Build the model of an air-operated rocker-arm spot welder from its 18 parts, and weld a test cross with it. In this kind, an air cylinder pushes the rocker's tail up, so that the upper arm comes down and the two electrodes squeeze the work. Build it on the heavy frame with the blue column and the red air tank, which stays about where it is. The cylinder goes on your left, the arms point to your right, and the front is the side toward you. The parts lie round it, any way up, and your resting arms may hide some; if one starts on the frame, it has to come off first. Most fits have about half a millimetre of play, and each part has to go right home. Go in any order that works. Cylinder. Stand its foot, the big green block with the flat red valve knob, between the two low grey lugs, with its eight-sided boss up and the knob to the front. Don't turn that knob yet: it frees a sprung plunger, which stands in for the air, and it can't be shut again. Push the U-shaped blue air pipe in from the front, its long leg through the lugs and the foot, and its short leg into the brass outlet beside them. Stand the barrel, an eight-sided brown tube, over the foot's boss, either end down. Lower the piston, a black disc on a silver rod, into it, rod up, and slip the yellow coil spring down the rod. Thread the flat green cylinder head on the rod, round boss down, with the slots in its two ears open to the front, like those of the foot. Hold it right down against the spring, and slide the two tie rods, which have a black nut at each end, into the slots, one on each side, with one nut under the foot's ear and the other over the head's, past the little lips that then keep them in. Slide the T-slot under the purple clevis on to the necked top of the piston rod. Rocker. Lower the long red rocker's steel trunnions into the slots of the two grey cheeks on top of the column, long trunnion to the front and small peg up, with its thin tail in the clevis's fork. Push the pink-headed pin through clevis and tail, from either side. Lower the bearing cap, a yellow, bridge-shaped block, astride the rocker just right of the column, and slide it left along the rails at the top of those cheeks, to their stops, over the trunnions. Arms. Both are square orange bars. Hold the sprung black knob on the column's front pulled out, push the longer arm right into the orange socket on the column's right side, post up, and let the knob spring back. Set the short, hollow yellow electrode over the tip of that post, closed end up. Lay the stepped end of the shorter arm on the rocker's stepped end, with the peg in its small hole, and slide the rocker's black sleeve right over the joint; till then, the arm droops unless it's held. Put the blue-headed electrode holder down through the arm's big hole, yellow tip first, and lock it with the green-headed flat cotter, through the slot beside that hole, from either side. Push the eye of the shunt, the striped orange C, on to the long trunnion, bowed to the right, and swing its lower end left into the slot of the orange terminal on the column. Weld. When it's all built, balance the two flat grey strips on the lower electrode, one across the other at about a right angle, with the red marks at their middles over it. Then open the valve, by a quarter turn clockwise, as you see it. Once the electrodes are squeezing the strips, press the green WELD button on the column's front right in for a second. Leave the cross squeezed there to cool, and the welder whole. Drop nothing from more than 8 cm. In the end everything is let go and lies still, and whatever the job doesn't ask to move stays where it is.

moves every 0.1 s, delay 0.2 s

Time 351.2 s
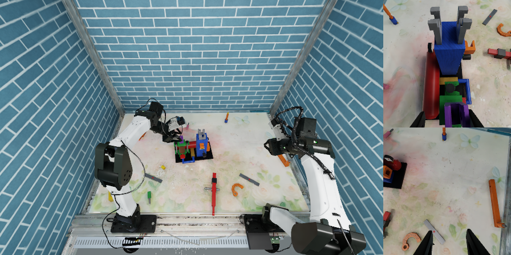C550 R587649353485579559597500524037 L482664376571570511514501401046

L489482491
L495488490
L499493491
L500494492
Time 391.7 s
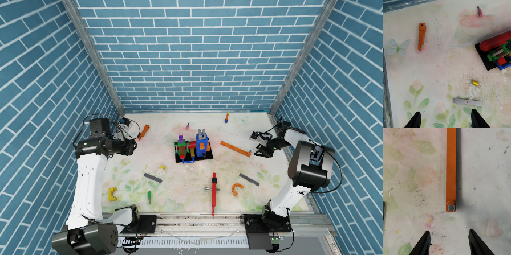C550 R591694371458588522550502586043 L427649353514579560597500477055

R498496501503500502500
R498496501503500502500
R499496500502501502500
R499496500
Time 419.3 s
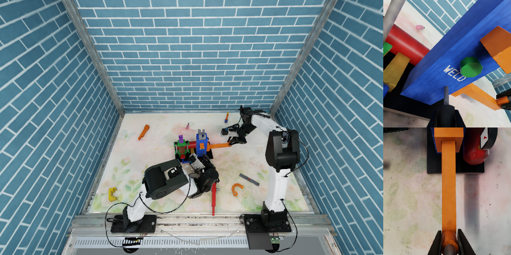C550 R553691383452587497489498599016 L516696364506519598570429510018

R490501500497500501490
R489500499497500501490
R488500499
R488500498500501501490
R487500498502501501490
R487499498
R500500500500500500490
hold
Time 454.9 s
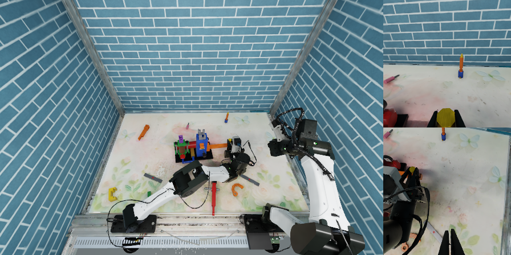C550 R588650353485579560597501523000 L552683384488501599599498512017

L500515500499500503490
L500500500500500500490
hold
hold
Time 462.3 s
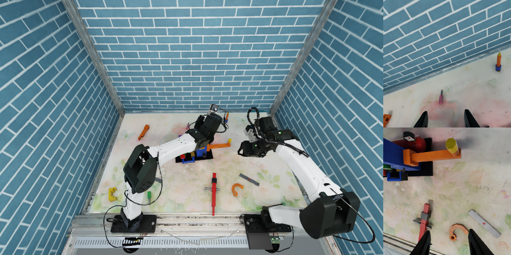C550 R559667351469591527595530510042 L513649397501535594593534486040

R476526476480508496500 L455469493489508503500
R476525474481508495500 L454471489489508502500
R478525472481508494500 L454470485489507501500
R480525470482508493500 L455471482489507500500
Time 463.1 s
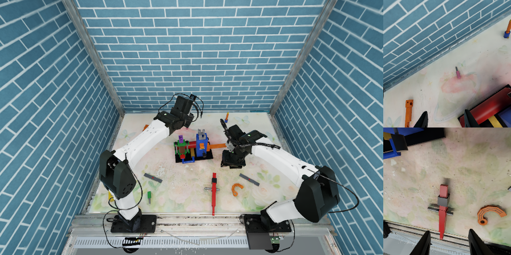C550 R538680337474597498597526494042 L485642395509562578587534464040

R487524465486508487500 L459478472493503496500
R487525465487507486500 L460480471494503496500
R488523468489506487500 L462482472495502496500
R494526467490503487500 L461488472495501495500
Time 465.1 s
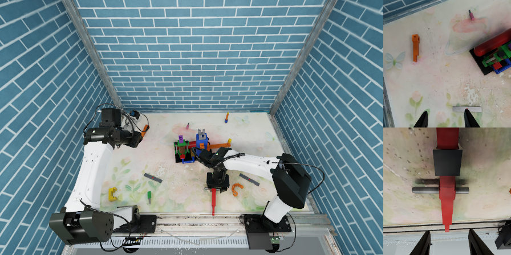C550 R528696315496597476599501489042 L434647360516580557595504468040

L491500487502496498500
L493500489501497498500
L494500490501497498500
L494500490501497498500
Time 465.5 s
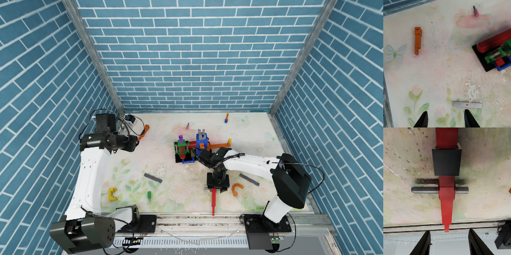C550 R528696315496597476599501489042 L430649357515580558596502472040

L494500489502497498500
L495499489502497498500
L497498491
L499497494
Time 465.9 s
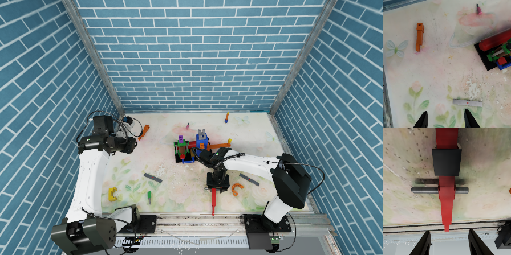C550 R528696315496597476599501489042 L428650355514580558597501476040

L500497495
L500497495
L500497495
L500497495
L500498496
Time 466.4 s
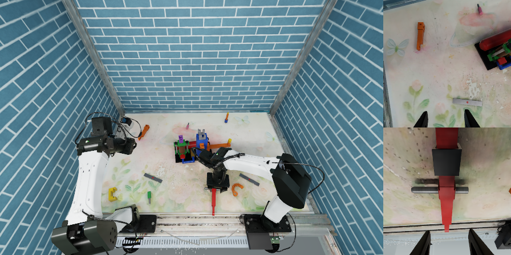C550 R528696315496597476599501489042 L427650354514580558597500476040

L500499498
hold
hold
hold
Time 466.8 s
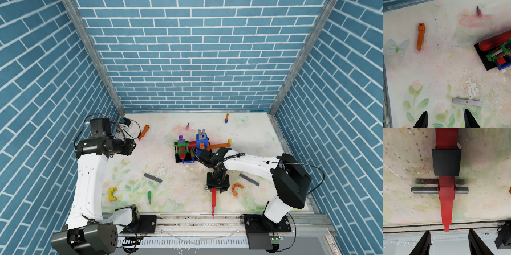C550 R528696315496597476599501489042 L427650353514579559597500476040

R499508499
R498516498
R496523498
R493524499
R491517500
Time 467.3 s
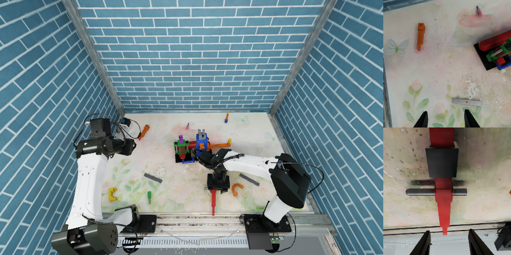C550 R529699314497597475599500489042 L427650353515579559597500476040

R492514500502500502500
R492512500502500502500
R494513499
R495510500
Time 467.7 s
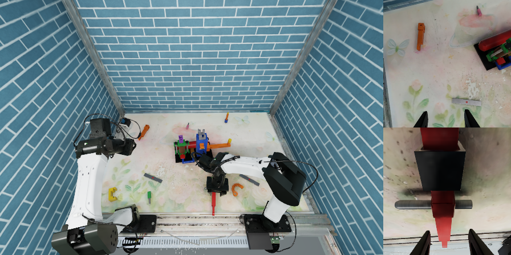C550 R528705313498597475599499489042 L427650353515579559597500476040

R495508500
R494508500
R495509499
R496507499
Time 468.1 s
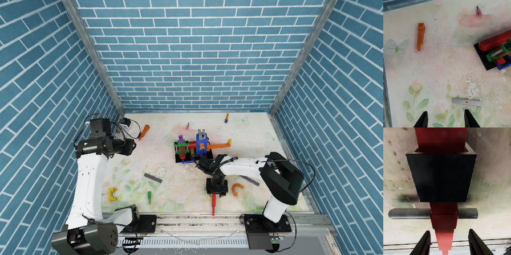C550 R528708313498597475599500489042 L427650353515579559597500476040

R496507499
R495507499
R496505499
R496503500
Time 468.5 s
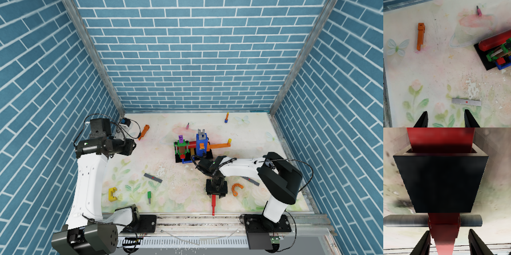C550 R528710312497597475599500489042 L427650353515579559597500476040

R496501501
R496501501
R497501500
R497501500
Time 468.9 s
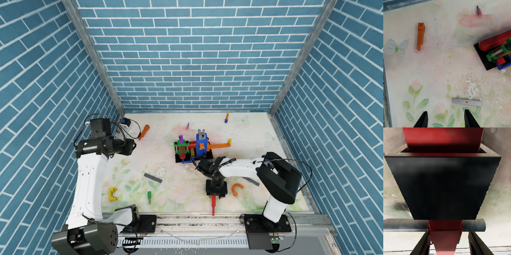C550 R528711312497597476599500489042 L427650353515579559597500476040

R498500500
hold
R499500500500500500460
R499500500500500500460
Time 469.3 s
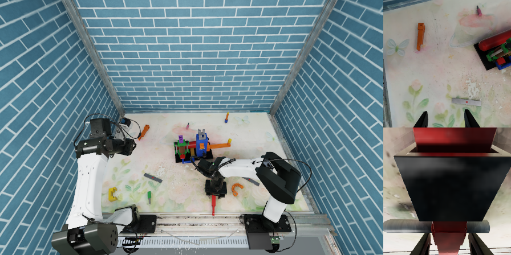C550 R527711312497597476599500489042 L427650353515579559597500476040

R499500500500500500480
R499497501501500501483
R499497501501500501483
R499497501500500501483
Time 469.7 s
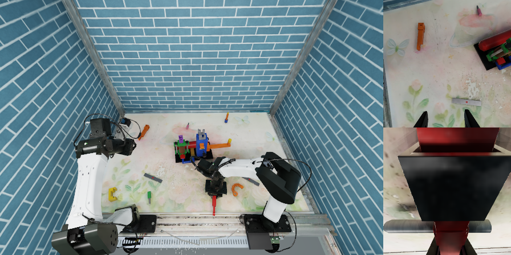C550 R527711312497597476599500489018 L427650353515579559597500476040

R499497501
R499497501
R499497501
R499497501
R499497501
R499497501
R500497501
R499497501
R499498500
R499498500
R499498500
R499498500
R499498500
R499498500
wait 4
R502496498499500499490 L511492506503501494500
R505494496498500497490 L523485513506502487500
R505490496 L535479516508504482500
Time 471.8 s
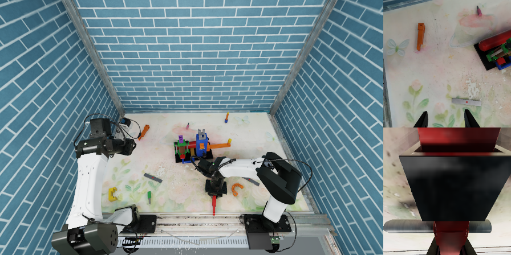C550 R527711312497597476599500489018 L427650353515579559597500477040

R504488496 L543473517508506479500
R503489497 L541472514508506480500
R499487499499500501490 L542469512507507480500
R496485500499500504490 L544467510507508480500
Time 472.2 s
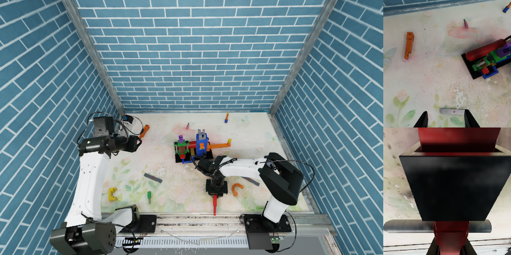C550 R528708312498597475599499489018 L436647357527574562596487474040

R495486500499500504490 L540468508506508482500
R487482504502499509490 L541467505505509482500
R481480508504499514490 L542466502504510481500
R480481510504499515490 L538468501504509483500
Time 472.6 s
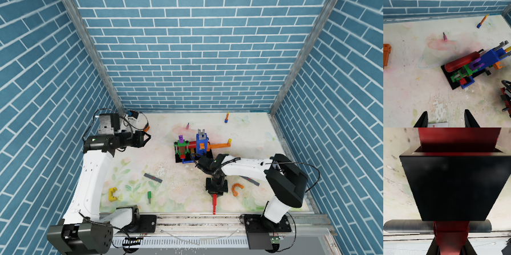C550 R526703312494597476599503489018 L448641360544564562590470467040

R479480512505500516490 L540468498503510482500
R478479513506500517490 L542466496503511482500
R480482512505500515490 L537468495503511484500
R480479512506499516490 L538466492502512483500
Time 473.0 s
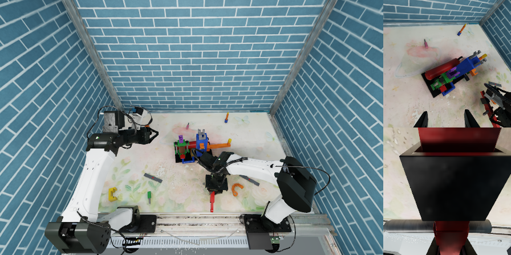C550 R523697313484596478598514489018 L457636360557557559582459461040

R479478513506499517490 L539464490501513482500
R480480512506499515490 L536467490501512484500
R479475513507499517490 L537466486500513484500
R477470514508499519490 L537465483499514484500
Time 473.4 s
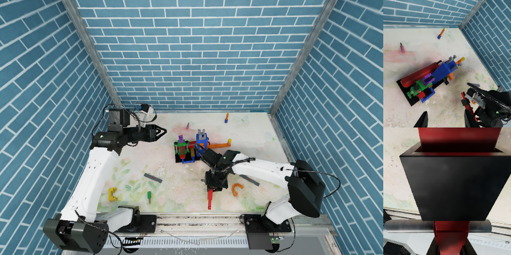C550 R520691315472594482596526489018 L468630358571548552571447453040

R478472514508499518490 L533467484499513486500
R477473515508499518490 L533466481498514485500
R477474516508500518490 L534466478497516485500
R479479515507500515490 L529469480498514487500
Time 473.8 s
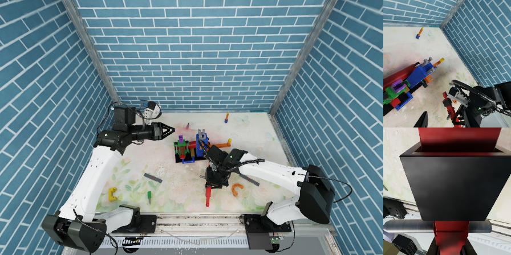C550 R517685316461591486592538491018 L478624355582540542557436448040

R479476516508501516490 L529467477498515487500
R478474516508501517490 L529466473497517486500
R479477516507501515490 L525470475498515488500
R478476519507503516490 L525472474498515490500
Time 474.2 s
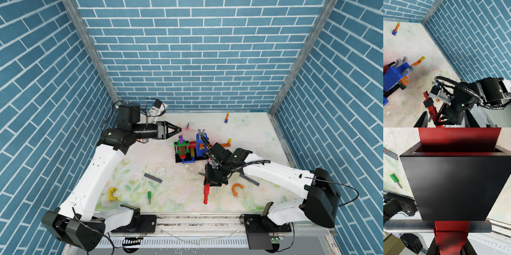C550 R515679318451587490587548492018 L487618349591531528541427446040

R476476522507504517490 L524475473498515492500
R474473526509505520490 L519478478499512494500
R473470528510505521490 L511482485501508496500
R472465533511506524490 L505486492502504497500
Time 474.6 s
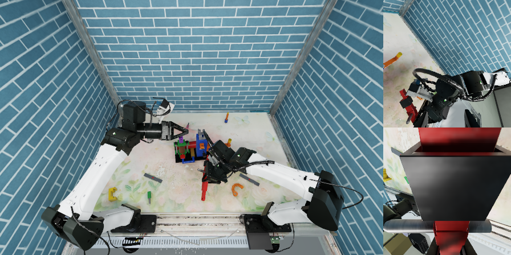C550 R512675322444582494582556490018 L495613342596525514528422445040

R472461537511507527490 L504488493502504497500
R476468531510506523490 L504489493502504497500
R478463531511505524490 L503489493502504498500
R479458531512505526490 L503491495502503498500
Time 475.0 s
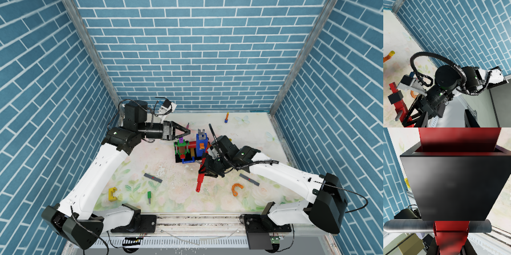C550 R508669328432574503573567489018 L495612342596524513527421445040

R481462528512504523490 L501493496
R483456528514504525490 L501498498
R484450529515503526490
R486455526514503523490
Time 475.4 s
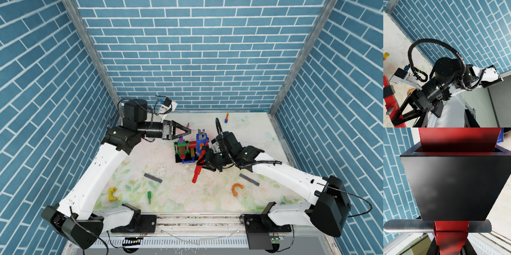C550 R506663335423562511561578488018 L496610340597522511524422443040

R489448526516502525490
R491444524517502526490
R493449521516501524490
R495443521518501525490
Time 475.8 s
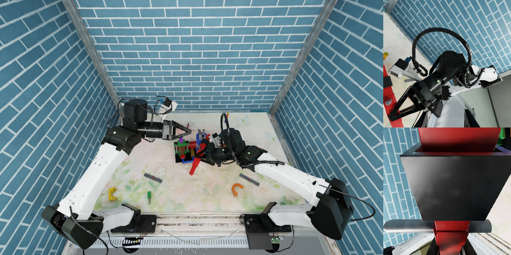C550 R504654341414547519546588491018 L496610340597522511524421443040

R497438519520501526490
R499444516519501523490
R502438513521500524490
R505434510522500524490
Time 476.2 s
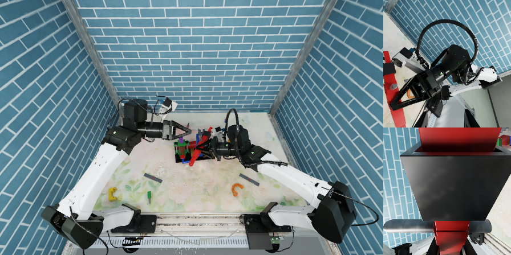C550 R505646346409533525533594496018 L496610340597522511524421443040

R506441509521500522490
R509438505523499522490
R512436502525499523490
R512442500523499520490
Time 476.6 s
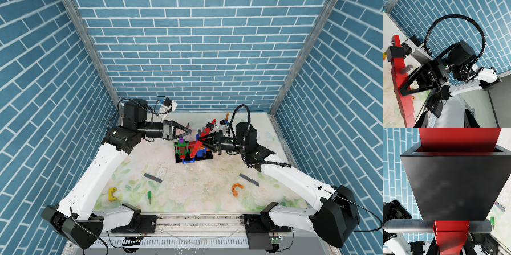C550 R507635350406517529519598505018 L496610340597522511524421443040

R515439496525499521490
R518436491527498521490
R517443491525499519490
R520442487528499518490
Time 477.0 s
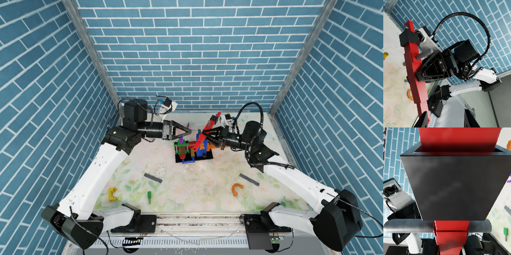C550 R510624351405500530505598517018 L496610340597522511524421443040

R520443483530498518490
R518452485527499515490
R507460485528497514490
R497467485528496512490
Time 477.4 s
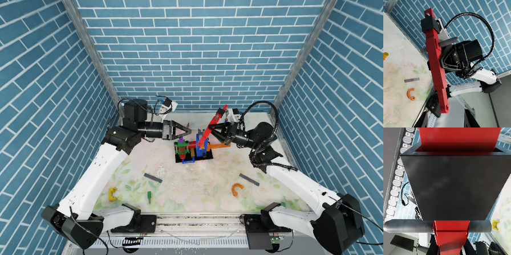C550 R516612349405482527492594534018 L496610340597522511524421443040

R489476487527495511490
R486484491523496510490
R488484491521497509490
R493484492518498509490
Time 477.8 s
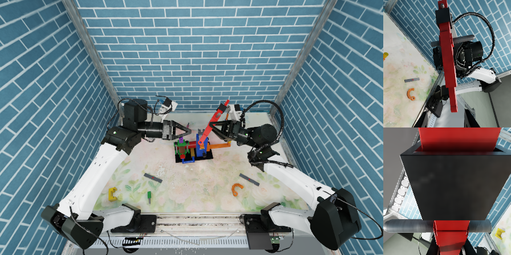C550 R514608348405474520485588545018 L496610340597521511524421443040

R496484493516499508490
R496485494514500508490
R495486495512500507490
R495487497511500507490
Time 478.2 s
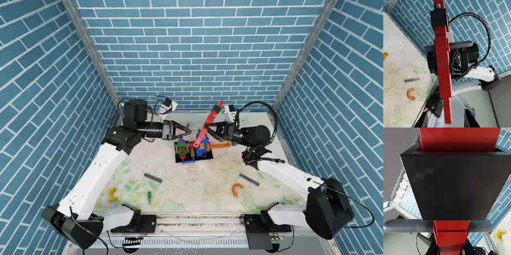C550 R510610347405472514482585550018 L496610340597521511524421443040

R495488498510500507490
R497486498510501507490
R499483497511501508490
R501480496512502508490
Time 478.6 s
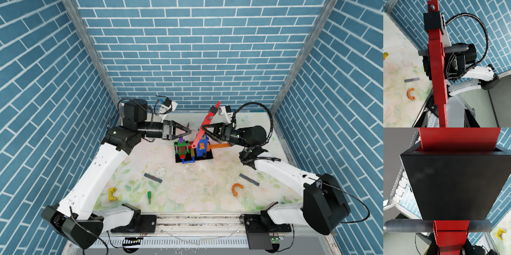C550 R507612348405472512481585549018 L496610340597521511524421443040

R502480497511502508490
R502480497511502508490
R503480497511502508490
R503481497510502507490
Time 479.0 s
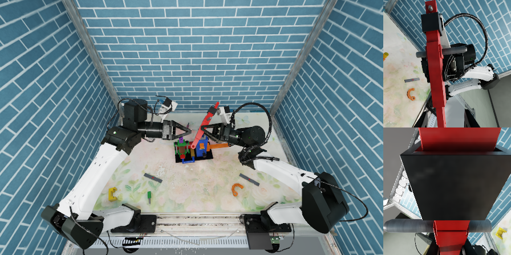C550 R507612347405472511480585549018 L496610340597522511524422443040

R504483497509502506490
R504486497507502505490
R503490498505502504490
R502495499503501502490
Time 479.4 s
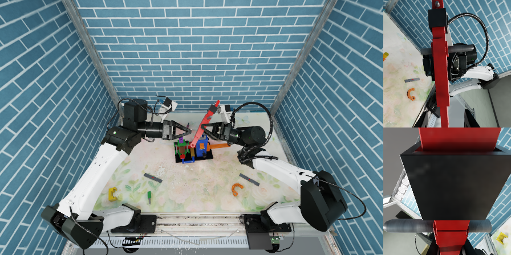C550 R507609347406468510478581554018 L496610340597522511524422443040

hold
hold
hold
R500502501
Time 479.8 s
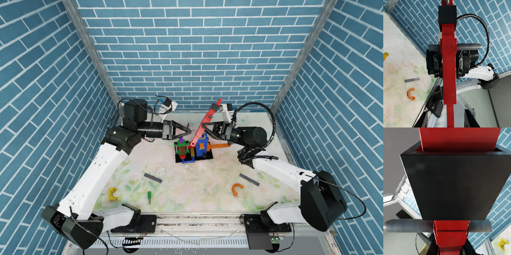C550 R507607346407464509476578558018 L496610340597522511524422443040

R500502501
R500502501
R500502501
R500502501
R500502501
R499502501
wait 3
L504501499
L509502498501499500500
L513502497
L514504498500498499500
L513508502
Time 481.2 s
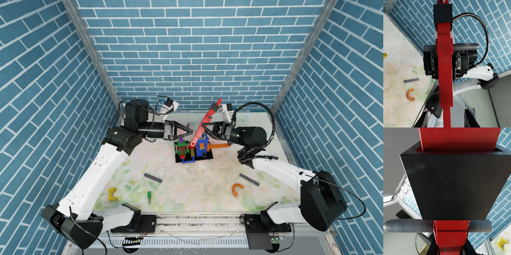C550 R507607347407465509476578557018 L498609339597521510523422442040

L513510505498497500500
L511509507499497500500
L511509507
L511510507
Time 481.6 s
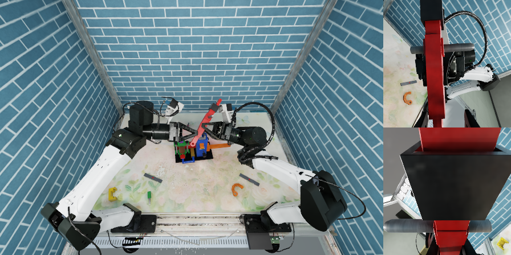C550 R507607347407465510476579557018 L502609338597520511523423441040

L511511506
L512512506
L512512506
L509511506
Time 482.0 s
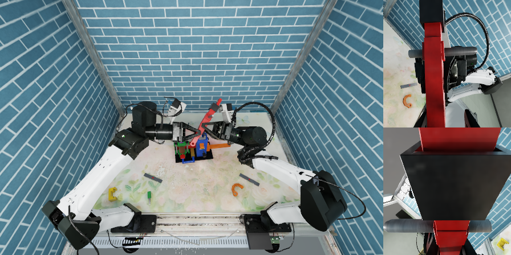C550 R507607347407465509476578557018 L505609339597520513523423441040

L506511506
L504510505
L503510505
L503510505
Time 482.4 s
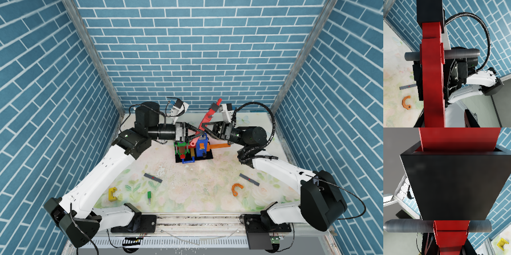C550 R507607347407465509476578558018 L507609339597519513523423441040

L503510505
L503510504
L502508502
L501504501
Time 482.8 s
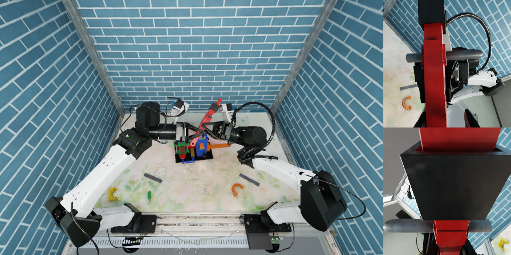C550 R507607347407465510476578557018 L507610340597520513523423441040

hold
L500501500499500500460
L500501500499500500460
L500500500500500500483
